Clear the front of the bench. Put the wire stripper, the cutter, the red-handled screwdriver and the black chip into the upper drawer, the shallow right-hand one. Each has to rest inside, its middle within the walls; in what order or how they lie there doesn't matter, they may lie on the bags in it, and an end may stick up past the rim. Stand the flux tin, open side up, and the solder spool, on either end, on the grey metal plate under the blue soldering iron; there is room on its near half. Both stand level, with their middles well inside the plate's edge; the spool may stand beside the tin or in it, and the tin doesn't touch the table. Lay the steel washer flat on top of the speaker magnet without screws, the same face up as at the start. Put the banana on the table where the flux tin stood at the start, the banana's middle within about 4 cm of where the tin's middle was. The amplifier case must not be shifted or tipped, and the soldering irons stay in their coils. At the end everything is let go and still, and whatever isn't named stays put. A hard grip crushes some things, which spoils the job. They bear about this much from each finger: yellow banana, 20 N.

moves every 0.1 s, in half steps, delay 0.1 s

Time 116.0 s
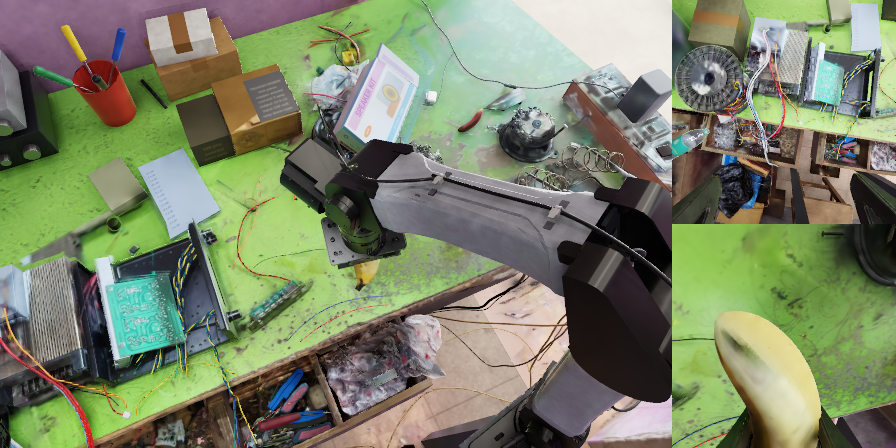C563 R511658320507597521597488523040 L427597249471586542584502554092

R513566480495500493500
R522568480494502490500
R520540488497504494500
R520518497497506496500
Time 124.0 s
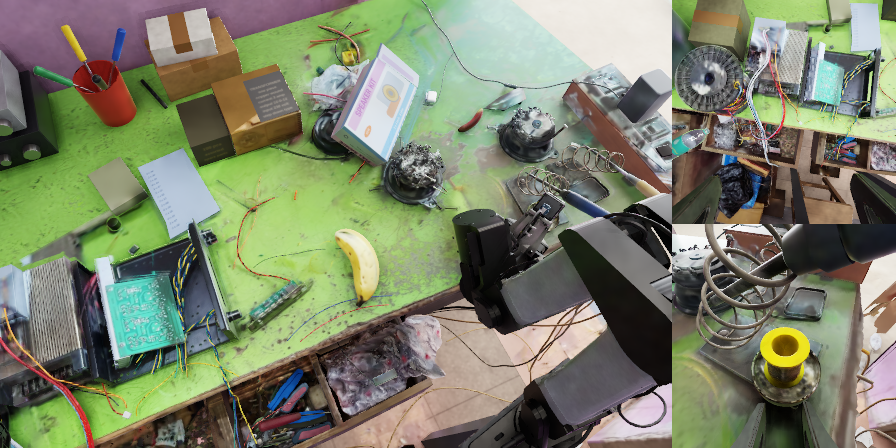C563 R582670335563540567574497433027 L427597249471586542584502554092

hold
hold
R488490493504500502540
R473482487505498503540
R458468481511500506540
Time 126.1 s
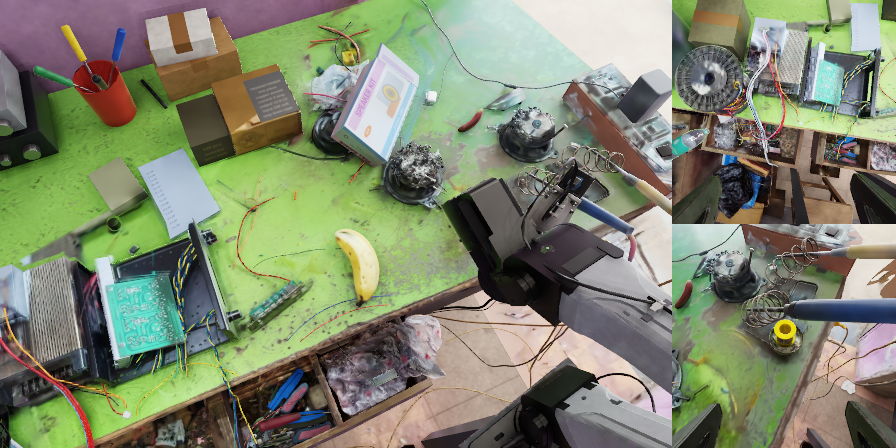C563 R571646322549563560577500436090 L427597249471586542584502554092

R507510492
R506510494
R506508494
R506508494
R503506495
R502504496
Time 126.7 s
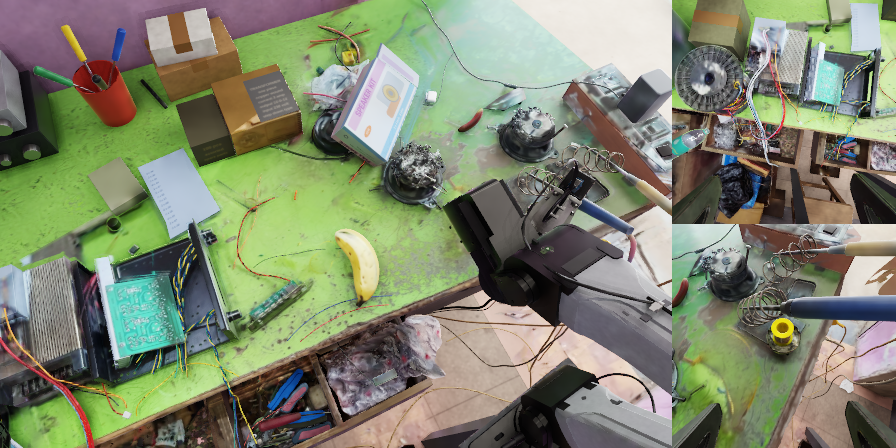C563 R572647322550564558577498436090 L427597249471586542584502554092

hold
hold
hold
hold
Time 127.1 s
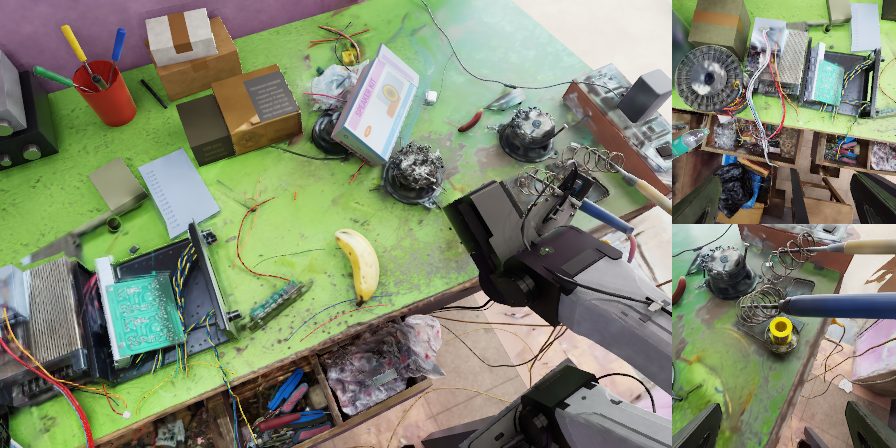C563 R572647321550564558577498436090 L427597249471586542584502554092

hold
hold
hold
hold
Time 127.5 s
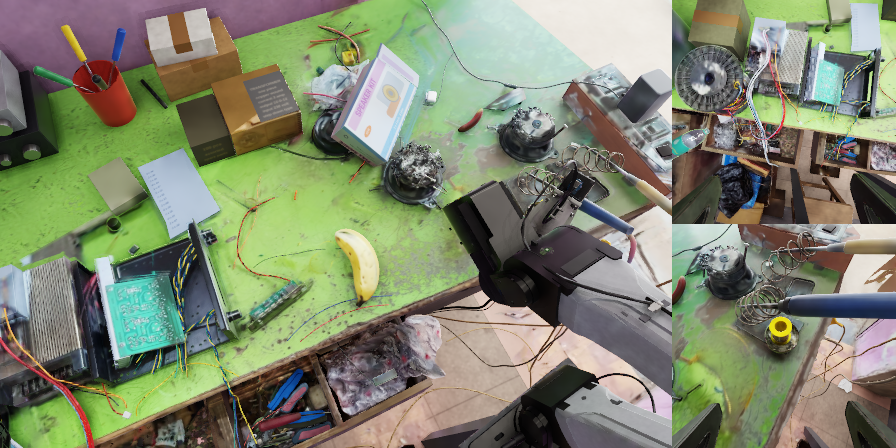C563 R572647321550564558577498436090 L427597249471586542584502554092

hold
hold
hold
hold
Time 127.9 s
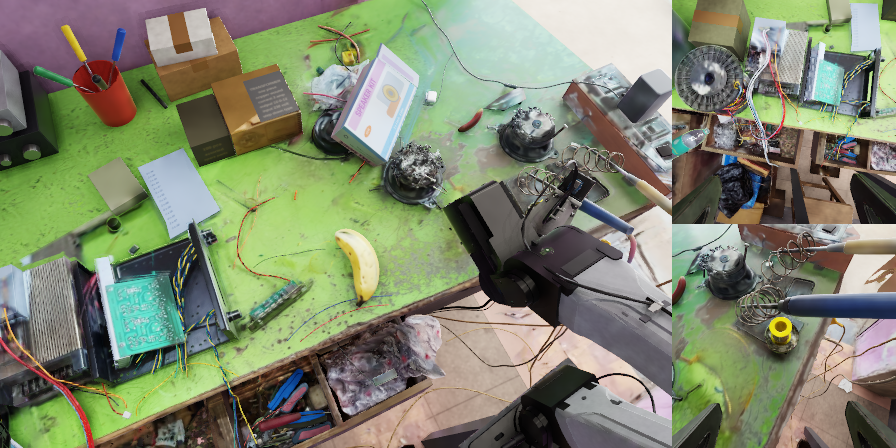C563 R572647321550564558577498436090 L427597249471586542584502554092

done
